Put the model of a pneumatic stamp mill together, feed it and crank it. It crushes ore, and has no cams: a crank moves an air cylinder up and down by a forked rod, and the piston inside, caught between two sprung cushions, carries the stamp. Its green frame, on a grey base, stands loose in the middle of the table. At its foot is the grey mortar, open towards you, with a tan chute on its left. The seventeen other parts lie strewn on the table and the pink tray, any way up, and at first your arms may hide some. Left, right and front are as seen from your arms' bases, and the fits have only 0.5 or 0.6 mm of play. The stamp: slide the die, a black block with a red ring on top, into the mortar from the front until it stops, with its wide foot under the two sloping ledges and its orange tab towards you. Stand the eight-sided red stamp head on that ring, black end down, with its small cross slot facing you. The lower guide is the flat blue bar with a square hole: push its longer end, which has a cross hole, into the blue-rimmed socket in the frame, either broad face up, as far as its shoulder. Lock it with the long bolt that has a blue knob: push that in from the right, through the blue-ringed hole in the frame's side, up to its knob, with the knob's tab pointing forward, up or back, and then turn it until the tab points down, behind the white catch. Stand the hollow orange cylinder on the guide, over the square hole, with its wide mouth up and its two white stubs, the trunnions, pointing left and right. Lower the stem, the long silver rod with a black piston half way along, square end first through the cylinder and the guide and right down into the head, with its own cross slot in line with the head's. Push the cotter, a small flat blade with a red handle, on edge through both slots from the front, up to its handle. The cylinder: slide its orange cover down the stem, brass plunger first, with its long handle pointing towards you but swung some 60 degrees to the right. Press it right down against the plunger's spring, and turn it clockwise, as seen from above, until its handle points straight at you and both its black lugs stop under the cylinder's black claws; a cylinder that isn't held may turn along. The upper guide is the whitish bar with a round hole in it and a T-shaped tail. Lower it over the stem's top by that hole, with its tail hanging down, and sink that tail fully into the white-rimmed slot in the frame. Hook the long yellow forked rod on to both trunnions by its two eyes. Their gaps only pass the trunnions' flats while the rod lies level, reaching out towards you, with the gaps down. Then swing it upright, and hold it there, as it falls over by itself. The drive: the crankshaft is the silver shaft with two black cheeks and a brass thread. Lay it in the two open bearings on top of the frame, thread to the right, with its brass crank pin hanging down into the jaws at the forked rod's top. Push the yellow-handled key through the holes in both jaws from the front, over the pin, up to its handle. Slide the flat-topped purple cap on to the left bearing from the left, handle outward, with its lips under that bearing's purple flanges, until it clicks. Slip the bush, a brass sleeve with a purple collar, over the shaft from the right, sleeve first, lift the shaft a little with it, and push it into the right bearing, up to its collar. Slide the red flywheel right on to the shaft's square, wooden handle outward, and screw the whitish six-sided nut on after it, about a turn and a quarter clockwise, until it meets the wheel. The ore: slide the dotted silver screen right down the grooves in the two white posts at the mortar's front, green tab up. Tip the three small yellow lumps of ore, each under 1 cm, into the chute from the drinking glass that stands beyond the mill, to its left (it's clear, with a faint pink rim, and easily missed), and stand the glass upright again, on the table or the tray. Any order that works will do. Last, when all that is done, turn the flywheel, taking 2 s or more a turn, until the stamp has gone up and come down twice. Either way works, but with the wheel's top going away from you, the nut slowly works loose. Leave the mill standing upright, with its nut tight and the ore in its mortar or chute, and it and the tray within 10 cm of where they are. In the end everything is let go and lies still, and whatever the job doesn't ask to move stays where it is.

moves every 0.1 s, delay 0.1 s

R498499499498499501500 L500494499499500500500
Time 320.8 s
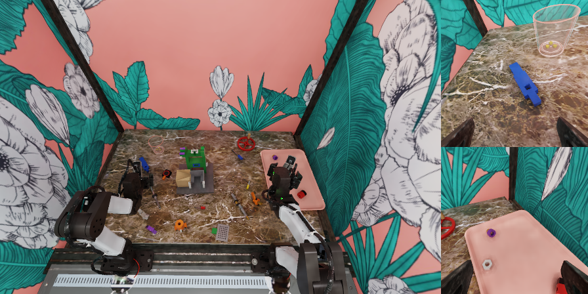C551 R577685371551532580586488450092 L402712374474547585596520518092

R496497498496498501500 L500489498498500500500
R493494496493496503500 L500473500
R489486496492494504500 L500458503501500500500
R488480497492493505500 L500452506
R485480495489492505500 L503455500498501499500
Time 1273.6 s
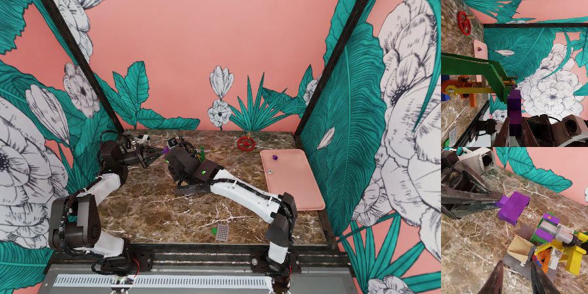C551 R454659355459560569583492556030 L438659372596498528498400500013

R501494500
R501494500 L500502500
R501494500
R501494500
R501494500
R501494500
R501494500
R501495500
R501496500
hold
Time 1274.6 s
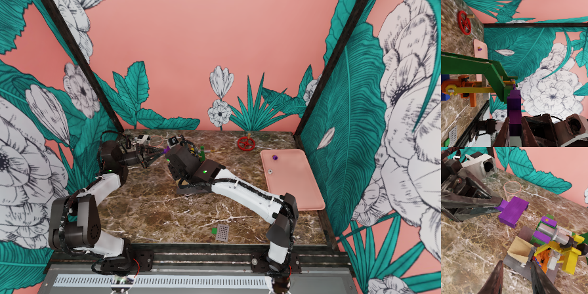C551 R454657355458559569583493556030 L438659372596498528498400500013

hold
hold
R499501500
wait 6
R499502500 L502500500
R499502500 L505500500
R500502500 L507500500
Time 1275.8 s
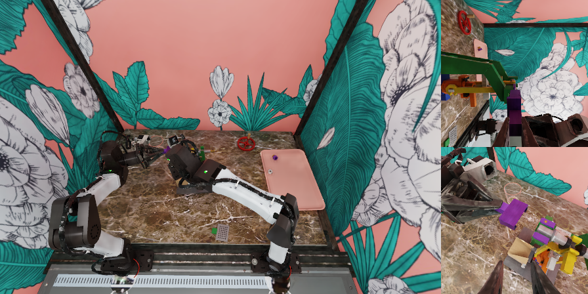C551 R454656355457558569583494556030 L438659372596498528498400500014

R500503500 L509500500
R500503500 L511500500
R500503500 L511499500
R500503500 L510498501
R500503500 L510498502
R500503500 L509497502
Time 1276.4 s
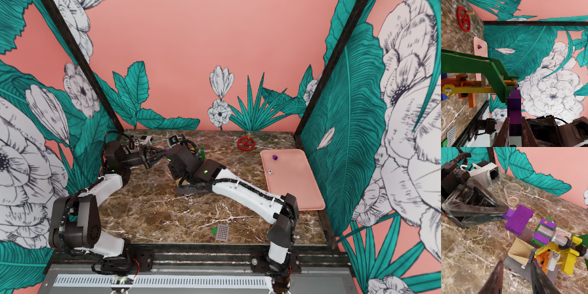C551 R454656355457558570583494556030 L442660372596499526498400501014

R500503500 L509497502
R500503500 L506497502
R500503500 L504497502
R500503500 L502497501
R500503500 L502497501
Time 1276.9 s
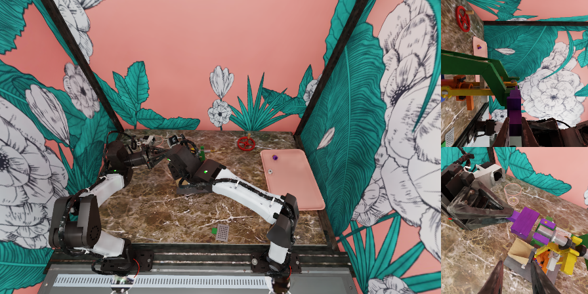C551 R454656355457558570583494556030 L444660372596499527498400501014

R500503500 L502497500
R500503500 L502497500
R500503500 L502497500
R500503500 L502497500
R500502500 L502497500
L502497500
L501497499
L500497500
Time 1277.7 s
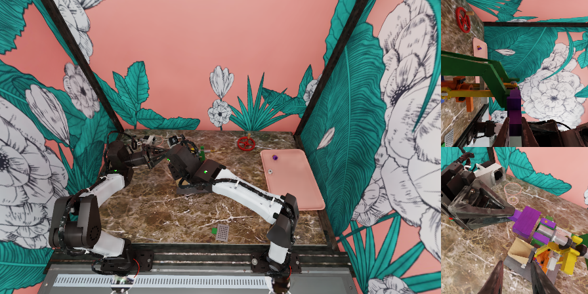C551 R454656355457558569583494556030 L444660372596499528498400501014

L500497500
L500498500
L500498500
L500498499
L500498499
L500498499
L500498499
L500498500
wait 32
L502500500
L504500500
L506500500
L507500501
L506500501
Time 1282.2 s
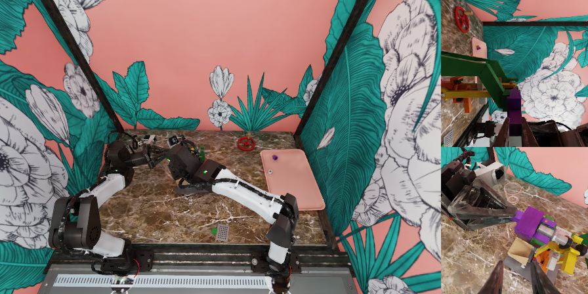C551 R454657355458558569583494556030 L445659372596499527498400501014

L505500502
L504499501
L503499501
L502499501
hold
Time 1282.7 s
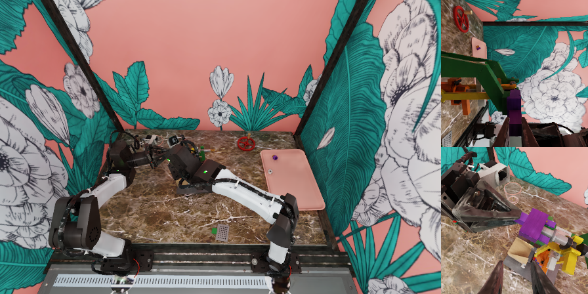C551 R454657355458558569583494556030 L447660372596499528499400501014

hold
L503499501
L506499501501500500490
L509499501
L511500501
L509500501
L508500501
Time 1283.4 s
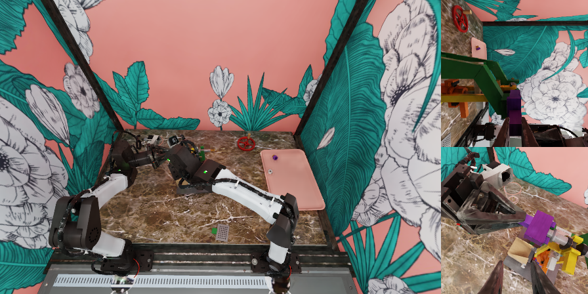C551 R454657355458558569583494556030 L449659372596499528499400500014

L507500501
L506500501
L504500501
L504500501
L504500501
L503500501
L503500501
L503500501
L503500501
L503500501
L503500501
L503500501
L503500501
L503500501
L505500501
L506500501
L507500501
L508500501
L508500501
L508500501
L508500501
L508500501
L508500501
L508500501
L508500501
L508500501
L508500501
L508500501
L508500501
L508500501
L508500501
L505500501501500500515
L502501500500500500515
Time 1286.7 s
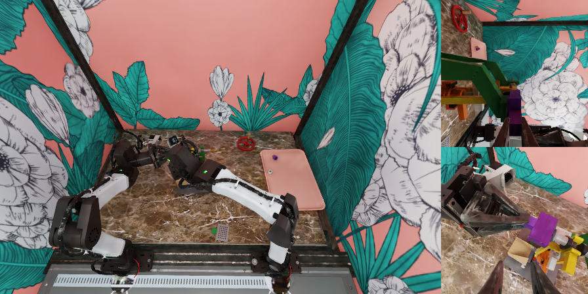C551 R454657355458558569583494556030 L451659373596499528499400500014

L502500500500500500513
L494503502
L492504502
L492504502
L492504502
L492504503
L492504502
L492504502
L492504502
L492504502
L492504502
L493504502
L494504501
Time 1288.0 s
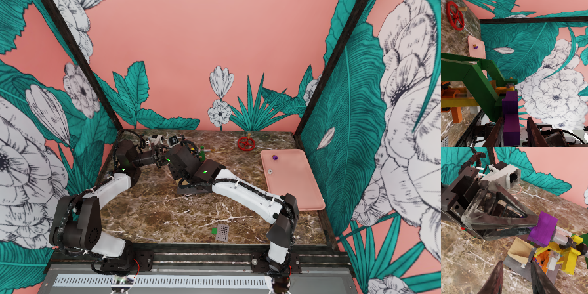C551 R454657355458558569583494556030 L453658372596498527499400498027

L496504500
L498504499
L498504499
L498504499
L499504499
L499504499
L500504498
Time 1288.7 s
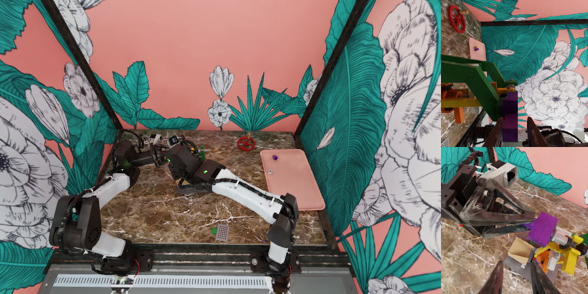C551 R454657355458558569583494556030 L452659373596499528499400498027

L500504498
L500504498
L500504498
L500504498
L500504498499501500473
L500504499499501500473
L500500499500501500488
L501500498500501500488
L501500498500501500488
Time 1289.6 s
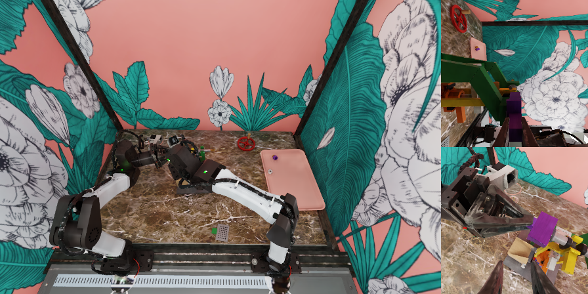C551 R454657355458558569583494556030 L452659373596499528499400500013

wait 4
L502500499500500500490
L503500499
L504500500501499500490
L504500501501498500490
L505500501501497500490
L506500501502497500490
L505500501501497500490
L505500501
L505500501
L505500501
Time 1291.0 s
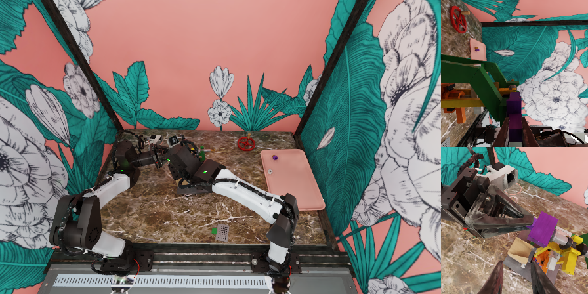C551 R454657355458558569583494556030 L452659373596499528499400499014

L505500501
L505500501
L505500501
L505500501
L505500501
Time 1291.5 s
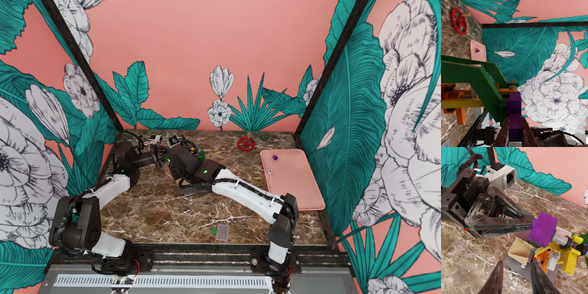C551 R454657355458558569583494556030 L452659373595499530499400499014

L505500501
L505500501
L505500501
L505500501
L506500501
L507500501
L509500501
L510499501
L511499501
L512499501
L512499501
L512499501
L511499501
L511500501
L511500501
L511499500
L511499501
L511499500
L511499501
L511499501
L511500501
L511499500
L511500500
L508500500500500500515
L505500500500500500515
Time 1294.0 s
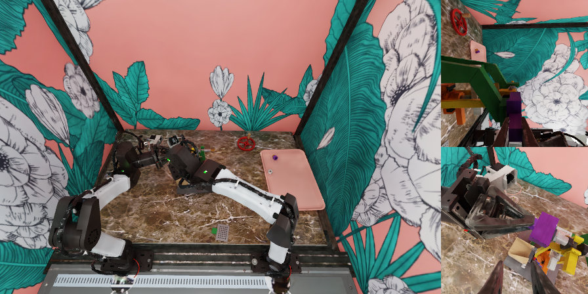C551 R454657355458558569583494556030 L452659373595499531499400499014

L503500500500500500513
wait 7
L494501498
L489501496
L483501493
L480500491
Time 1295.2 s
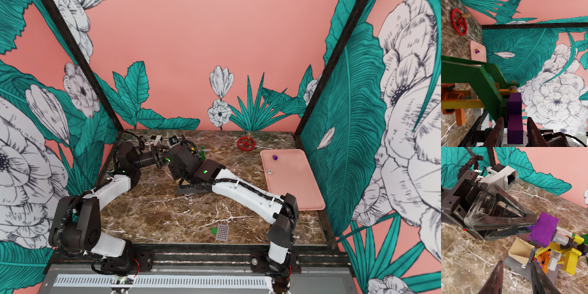C551 R454657355458558569583494556030 L452660373595499531499400499027

L482497489
L489494490
L492494490
L493496491
L491496491
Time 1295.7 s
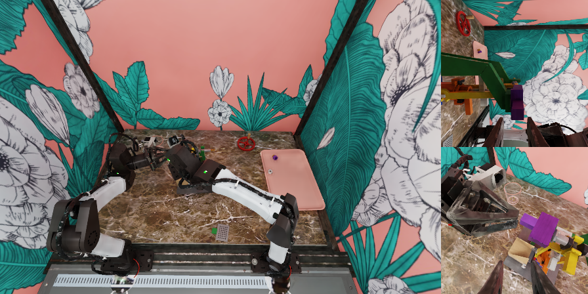C551 R454657355458558569583494556030 L446660371595499531499400499027

L491496492
L492496493
L493496493
L493497493
L495497493
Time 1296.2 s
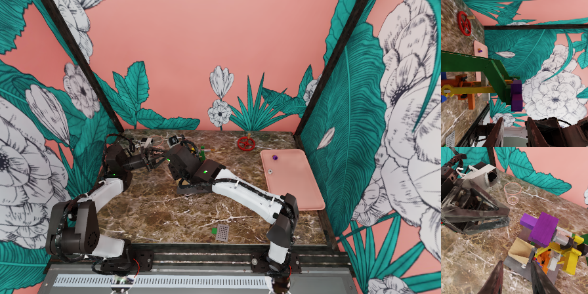C551 R454657355458558569583494556030 L443660370595499531499400499027

L497496494
L499497495
L499497496
L499497496
L499497497
L499497497
L499496497
L499496497
L499496497
L499496497
L499496497
L499497497
